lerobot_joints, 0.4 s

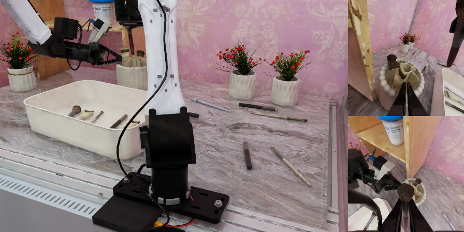R joints 35 108 96 -22 -7 -2, 443 33 245, 59 57 -57, 68 -73 -4, 14. L joints -8 119 61 42 55 -4, 468 95 132, 42 -90 -16, -84 -45 30, 4. Camera -438 -509 378, 84 38 -39, 41 -91 0
{"right_j1.pos": 35.3, "right_j2.pos": 107.9, "right_j3.pos": 95.9, "right_j4.pos": -21.8, "right_j5.pos": -7.4, "right_j6.pos": -2.5, "right_grip.pos": 15, "left_j1.pos": -8.3, "left_j2.pos": 119.3, "left_j3.pos": 61.5, "left_j4.pos": 41.8, "left_j5.pos": 55.4, "left_j6.pos": -3.6, "left_grip.pos": 5}

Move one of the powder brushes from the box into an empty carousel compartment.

{"right_j1.pos": 34.6, "right_j2.pos": 109.0, "right_j3.pos": 84.5, "right_j4.pos": 13.7, "right_j5.pos": -19.1, "right_j6.pos": -7.2, "right_grip.pos": 13, "left_j1.pos": -8.2, "left_j2.pos": 120.1, "left_j3.pos": 61.4, "left_j4.pos": 38.9, "left_j5.pos": 55.3, "left_j6.pos": -3.1, "left_grip.pos": 5}
